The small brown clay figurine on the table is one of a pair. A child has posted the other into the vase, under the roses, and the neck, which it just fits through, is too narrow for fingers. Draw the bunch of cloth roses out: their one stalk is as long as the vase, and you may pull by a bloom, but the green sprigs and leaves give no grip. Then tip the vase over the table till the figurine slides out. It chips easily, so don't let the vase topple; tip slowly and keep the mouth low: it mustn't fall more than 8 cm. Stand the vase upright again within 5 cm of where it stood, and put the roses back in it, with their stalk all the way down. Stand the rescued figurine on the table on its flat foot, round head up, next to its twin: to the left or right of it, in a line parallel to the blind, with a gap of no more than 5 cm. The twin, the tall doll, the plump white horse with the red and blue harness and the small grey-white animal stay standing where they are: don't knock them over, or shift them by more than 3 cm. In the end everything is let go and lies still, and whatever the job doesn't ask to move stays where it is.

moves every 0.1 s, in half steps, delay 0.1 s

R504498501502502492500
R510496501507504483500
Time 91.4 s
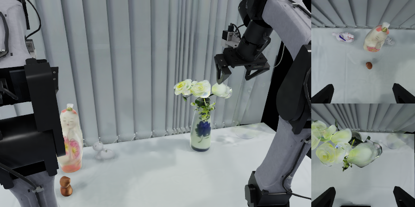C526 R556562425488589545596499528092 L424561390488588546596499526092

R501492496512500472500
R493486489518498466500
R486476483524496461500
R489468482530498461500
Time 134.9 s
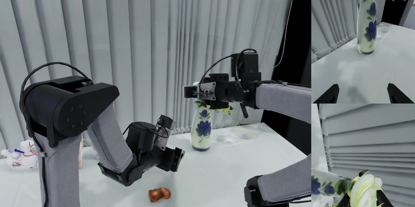C526 R534575437452532582498406535033 L512615414555533577581500442076

L490526491489500507500
L495518494493500504500
L498508499
L502500501
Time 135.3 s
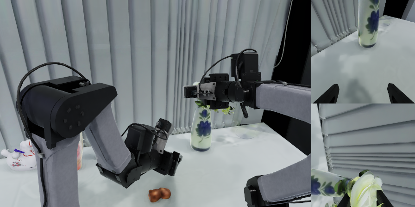C526 R534575437452532582498406535033 L510618412553539575582500442076

L502496501
L502496501
L502496501
L501496502
L501496502
L501496502
L501496502
L501496502
L501496502
L501496502
L501496502
L501496502
L501496502
R500502500498500499540 L497496495499502504500
R500502500498500499540 L495498488496502507500
R500502500498500499539 L488500469488506519495
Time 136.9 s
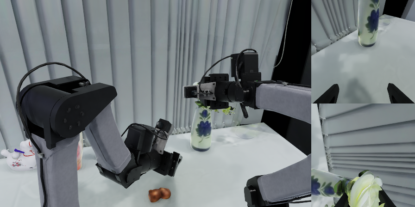C526 R534575437452532582498406535054 L510618412554539575581500442076

R500500500498500499508 L481510453479510529495
L475522436472514540500
L474534427464518545500
R506494495 L473542423460520551500
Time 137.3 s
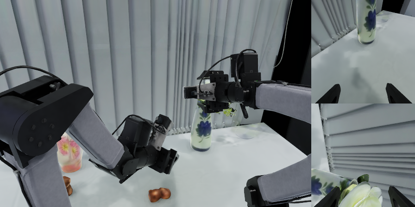C526 R534576437452533581497407536077 L507614407552547572579505440072

R510490488 L470544420457520552500
R519480470 L471544416457520554494
R526470454 L471544414457520554494
R537462440506498502500 L476538426457520554500
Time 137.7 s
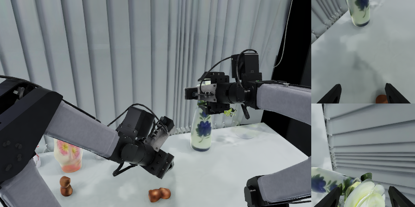C526 R536575434453534582498407537077 L504616398545569557572511431066

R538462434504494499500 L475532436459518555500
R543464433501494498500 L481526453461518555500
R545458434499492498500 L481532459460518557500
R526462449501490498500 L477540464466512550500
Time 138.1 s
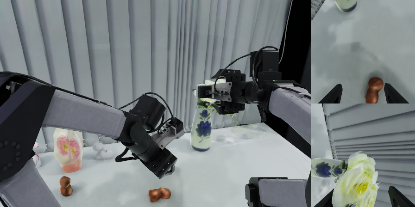C526 R544571426456533584500407537077 L505614394538581544564512424066

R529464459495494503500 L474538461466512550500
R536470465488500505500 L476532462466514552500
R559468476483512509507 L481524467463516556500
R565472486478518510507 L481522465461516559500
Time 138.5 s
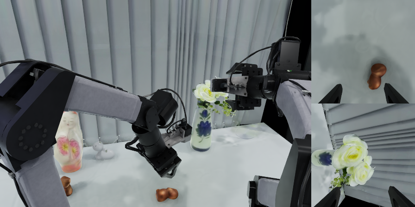C526 R553565422461534586504408539078 L506616392525592531557512419066

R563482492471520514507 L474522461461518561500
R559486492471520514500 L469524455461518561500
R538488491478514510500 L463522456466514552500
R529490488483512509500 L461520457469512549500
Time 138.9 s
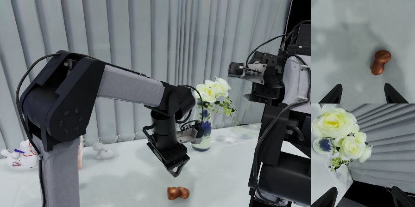C526 R566561422473544586517415549086 L509616393510598518548511413066

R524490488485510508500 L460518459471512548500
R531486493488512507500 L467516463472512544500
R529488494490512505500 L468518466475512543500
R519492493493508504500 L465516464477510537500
